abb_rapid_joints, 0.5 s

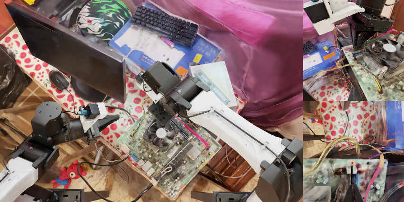R joints 44 104 83 -56 -1 -2, 281 -37 445, 16 17 -97, 72 -69 0, 2. L joints -20 62 21 15 45 18, 236 98 482, 36 -88 -32, -92 -38 1, 0. Camera 55 -10 1207, 31 1 -95, 2 -100 0
T_ROB_R: MoveAbsJ [43.7,103.9,83.1,-55.6,-0.5,-2.4], vmax, fine, tool0;
T_ROB_R: g_MoveTo 2.2;
T_ROB_L: MoveAbsJ [-19.9,62.0,20.6,14.6,44.7,18.5], vmax, fine, tool0;
T_ROB_L: g_MoveTo 0.0;

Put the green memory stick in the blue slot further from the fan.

T_ROB_R: MoveAbsJ [43.4,104.7,83.0,-54.8,-0.5,-2.2], vmax, fine, tool0;
T_ROB_R: g_MoveTo 0.0;
